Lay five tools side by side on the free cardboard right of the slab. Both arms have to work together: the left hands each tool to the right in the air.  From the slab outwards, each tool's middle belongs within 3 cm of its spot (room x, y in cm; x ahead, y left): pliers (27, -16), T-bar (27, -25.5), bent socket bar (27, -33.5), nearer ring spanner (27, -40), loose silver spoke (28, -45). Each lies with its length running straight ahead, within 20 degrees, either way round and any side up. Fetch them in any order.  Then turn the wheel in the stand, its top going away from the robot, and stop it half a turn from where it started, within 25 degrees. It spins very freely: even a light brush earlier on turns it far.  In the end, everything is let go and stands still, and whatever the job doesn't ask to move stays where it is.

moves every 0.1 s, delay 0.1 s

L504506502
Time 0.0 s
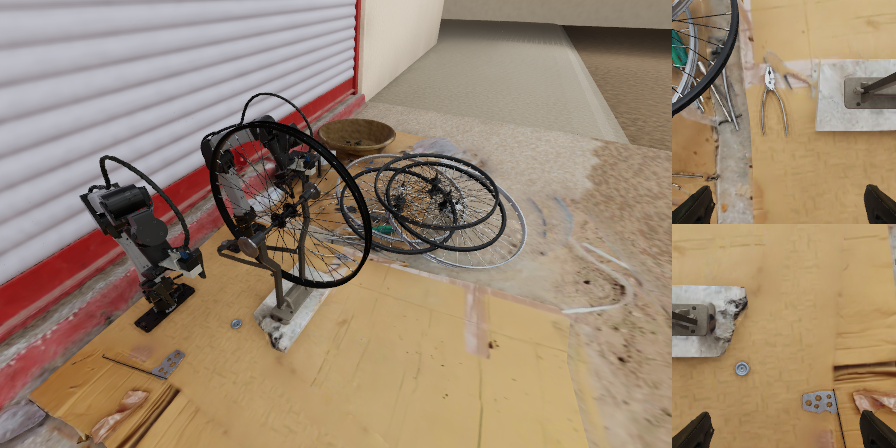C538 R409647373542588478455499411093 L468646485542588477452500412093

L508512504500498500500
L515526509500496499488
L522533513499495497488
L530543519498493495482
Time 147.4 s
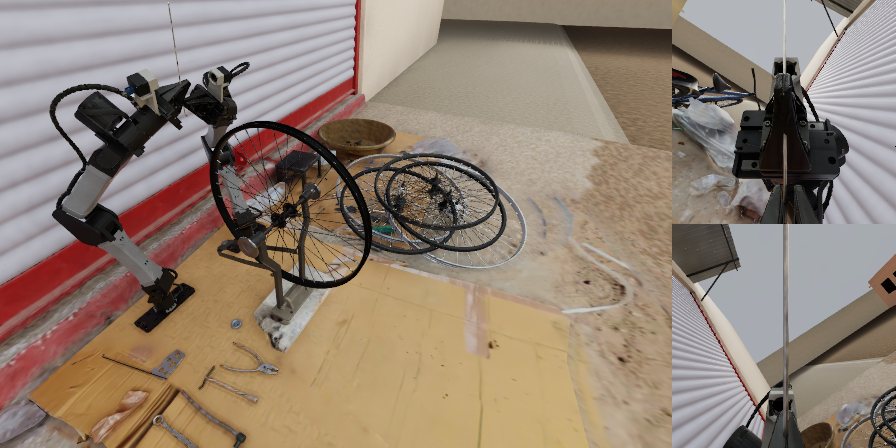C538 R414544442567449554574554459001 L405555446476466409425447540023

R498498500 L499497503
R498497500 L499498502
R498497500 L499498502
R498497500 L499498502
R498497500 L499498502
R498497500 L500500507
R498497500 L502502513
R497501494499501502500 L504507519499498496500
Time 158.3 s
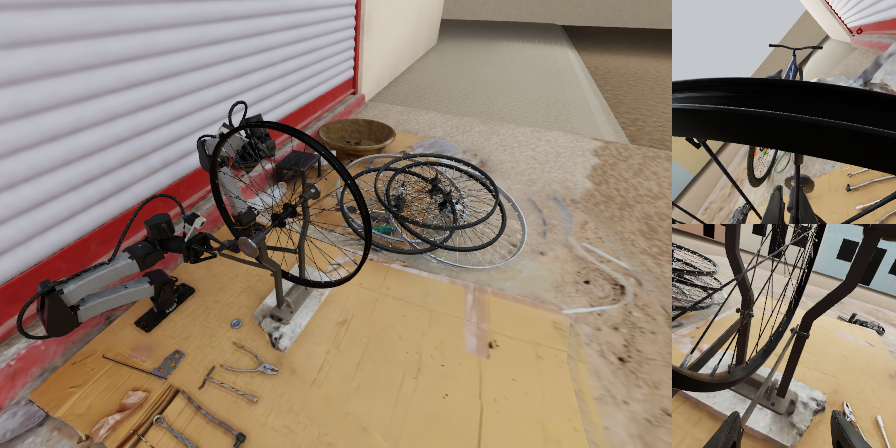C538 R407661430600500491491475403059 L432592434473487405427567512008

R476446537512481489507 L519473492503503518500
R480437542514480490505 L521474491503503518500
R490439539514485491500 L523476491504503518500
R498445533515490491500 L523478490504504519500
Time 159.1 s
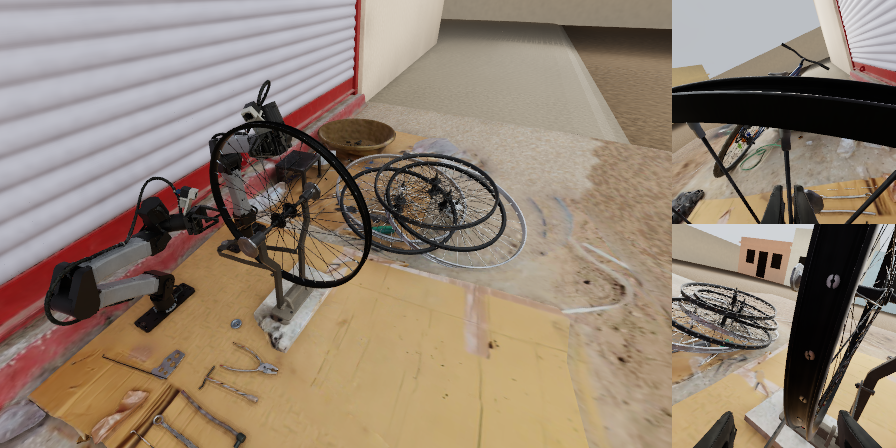C538 R407648451599489508505477403065 L449580425474485405407531520008

R515484494510504491500 L525488489503503518500
R511484496509503492500 L526489489503502518500
R504480496510500492500 L527491489502502518500
R498477496510498493500 L528492488502501519500
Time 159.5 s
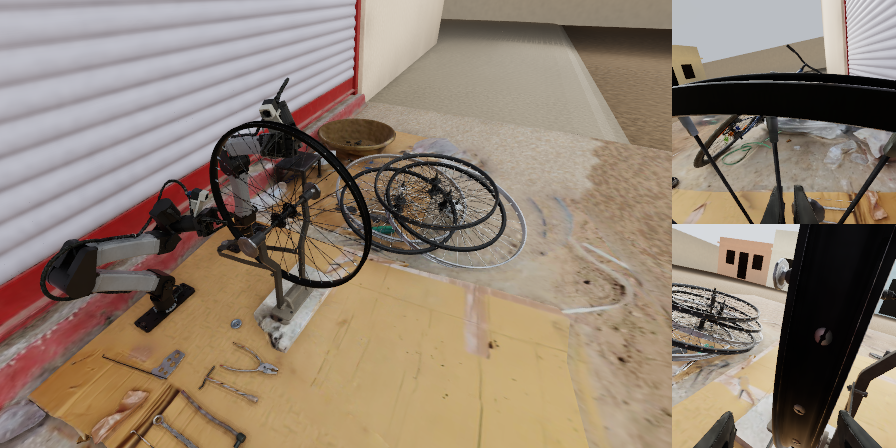C538 R414651451599487501497476403065 L458578421475484405403512523008

R495478496509497494500 L529496488503500519500
R495479495509498494500 L530497487504500518500
R495481496508498495500 L526498490504500516500
R495482496507498495500 L522500492504500513500
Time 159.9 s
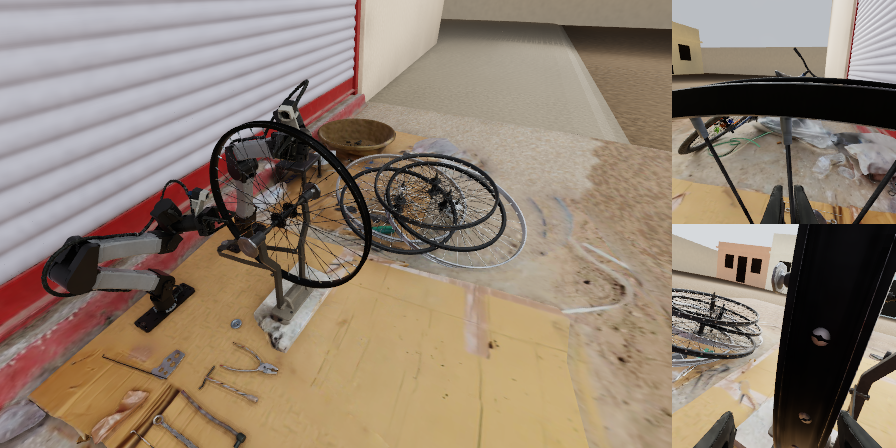C538 R414649451599485501498479402065 L466577416478483404403493524008

R495484496506498496500 L514502496503499509500
R496485497506498496500 L508501499501499505500
R496485497506498496495 L503499502
R496485497506498496495 L501498503
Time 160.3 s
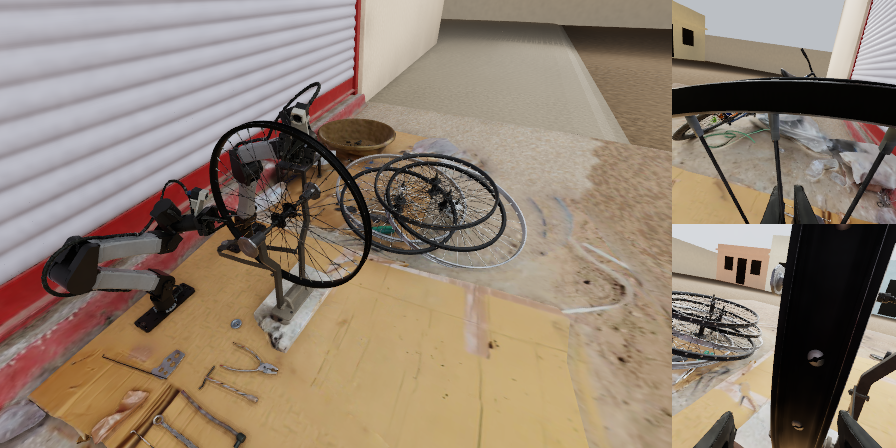C538 R414649451599485501498479402064 L470578414480484403404482522008

R496485497506498496494 L501498502
R496485497506498496494 L501498502
R496485497506498496494 L500498502499500497500
R496485497506498496494 L501498502499500497500
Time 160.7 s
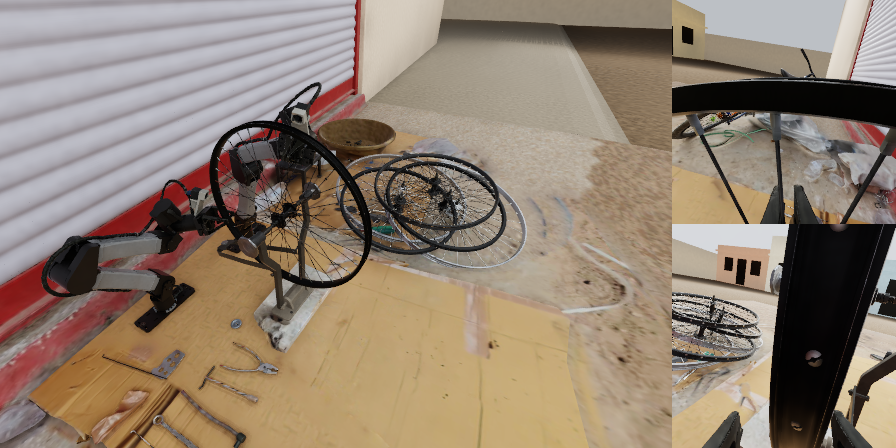C538 R414649451599485501497480402056 L470578414480484403404482523008

R496485497506498496494 L501498502499500497500
R496485497506498496494 L500498503499500497500
R496485497506498496494 L500498502499500497500
R496485497505498496494 L500498502499500497500
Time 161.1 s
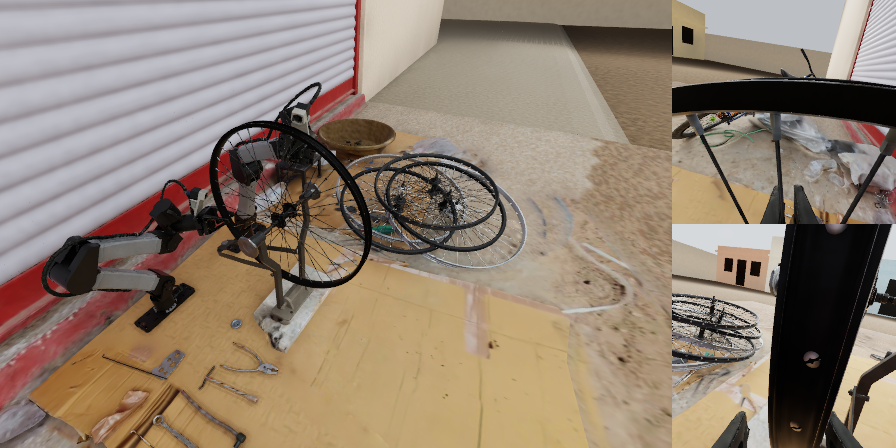C538 R414648450599484500497480402047 L470578414480484403404482523008

R496485497505498496494 L501498503499500497500
R496485497505498497494 L501498502499500497500
R496486497505498497494 L500498503499500497500
R496486497505498497494 L500498502499500497500
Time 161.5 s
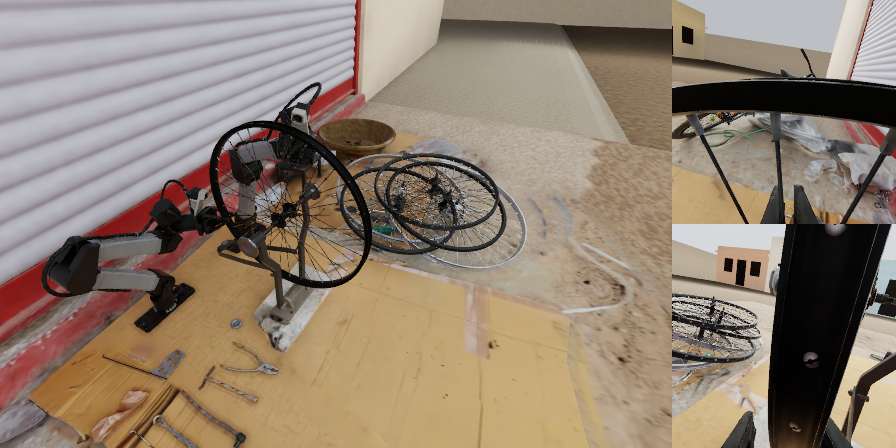C538 R414648450599485500497480402039 L470578414480484403404482523008

R496486498505498497494 L500498503499500497500
R496486498505498497494 L501498503499500497500
R496486497505498497494 L501498502499500497500
R496486498505498497494 L500498502499500497500
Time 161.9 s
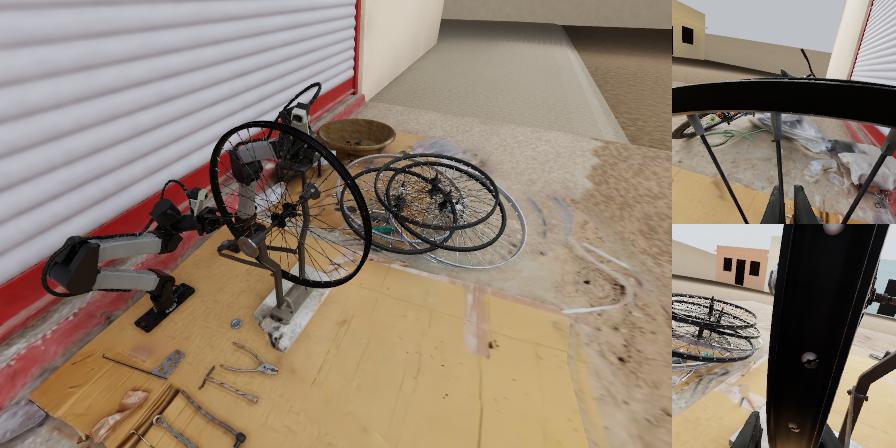C538 R414649450599485499496480402031 L470578414480484403404482523008

R496486499505497497494 L501498502499500497500
R496486500505497496494 L501498502499500497500
R496486500505496496494 L501498502499500497500
R496485500505496496495 L500498503499500497500
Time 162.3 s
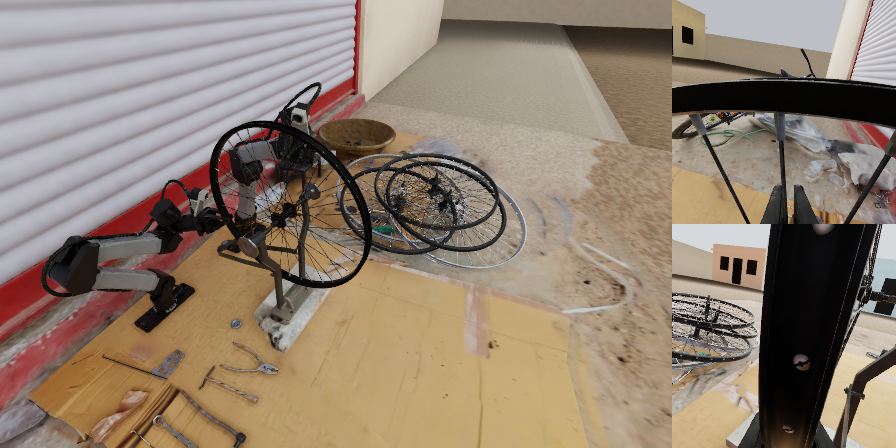C538 R414649449599485498495480402027 L470578414480484403404482523008

R495485500505496496495 L500498503499500497500
R495486501505496496507 L500498502499500497500
R495486501505496496500 L500498502499501497500
R496486501505496496500 L500498502499501497500
